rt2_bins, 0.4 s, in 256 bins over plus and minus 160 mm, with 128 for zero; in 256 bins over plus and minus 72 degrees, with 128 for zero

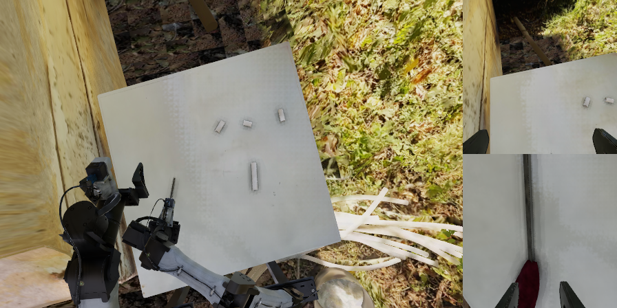R 345 152 82, 25 2 -97, -35 -93 -11, 37. L 516 160 410, 87 -16 -48, -17 -98 1, 92. Camera 396 -93 1056, 15 -3 -99, -20 -98 0

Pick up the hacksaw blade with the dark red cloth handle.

0 129 128 128 128 128 128 154 128 128 128 128 129 128 0
